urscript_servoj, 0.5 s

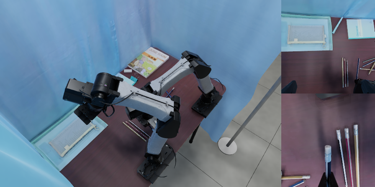R joints 69 117 90 -64 -1 -100, 136 124 62, -2 -2 -100, 21 98 -2, 6. L joints 35 80 106 -93 23 28, 250 322 336, 51 -12 -85, 0 -99 14, 95. Camera -185 528 1005, 41 -44 -80, -75 -66 -1
servoj([1.1990, 2.0388, 1.5632, -1.1200, -0.0131, -1.7411]) # right
rq_move(240) # right
servoj([0.6079, 1.4026, 1.8455, -1.6293, 0.4017, 0.4891]) # left
rq_move(0) # left

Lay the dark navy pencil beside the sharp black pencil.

servoj([1.2184, 2.1150, 1.4938, -0.9516, 0.0176, -1.9227]) # right
rq_move(255) # right
